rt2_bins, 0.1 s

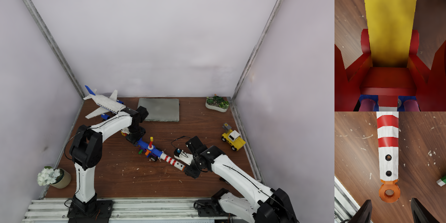R 162 -173 92, 13 24 -96, 85 -52 -1, 57. L 334 112 61, -1 1 -100, 85 -53 -1, 52. Camera -120 -53 896, 63 -1 -78, -1 -100 1

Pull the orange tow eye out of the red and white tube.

0 128 128 128 128 128 128 100 128 128 128 128 128 128 153
